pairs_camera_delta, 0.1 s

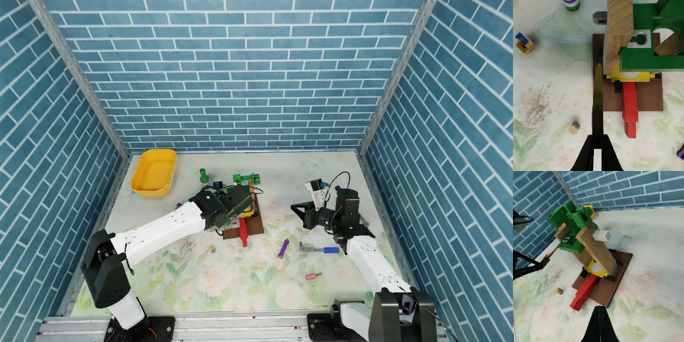R 126 122 839, -76 -18 62, 64 -20 74, 0. L -112 160 841, -9 20 98, 99 -13 11, 9. Camera 914, 0 -64 -77

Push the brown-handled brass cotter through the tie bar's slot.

R: position x=+25 y=-5 z=-16 rotation rx=+10.3 ry=+5.3 rz=-2.5 | L: position x=+4 y=-7 z=-1 rotation rx=+1.3 ry=+0.2 rz=+0.1 grip=-9
